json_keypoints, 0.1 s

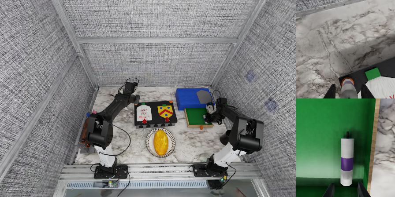R 325 -388 58, 25 1 -97, 2 -100 -1, 33. L 461 169 164, 61 -17 -77, -28 -96 0, 35. Camera -133 81 889, 63 -1 -77, -1 -100 0
{"right": {"points": [294.3, -389.6, 174.6, 324.2, -361.3, 58.8, 325.2, -414.4, 58.2]}, "left": {"points": [387.3, 189.9, 256.9, 453.0, 142.7, 164.2, 468.1, 195.4, 164.2]}}

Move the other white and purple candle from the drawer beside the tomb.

{"right": {"points": [301.8, -388.1, 156.6, 332.7, -361.1, 40.7, 332.7, -414.9, 40.6]}, "left": {"points": [387.3, 189.9, 256.9, 452.9, 142.2, 164.2, 468.3, 195.9, 164.2]}}
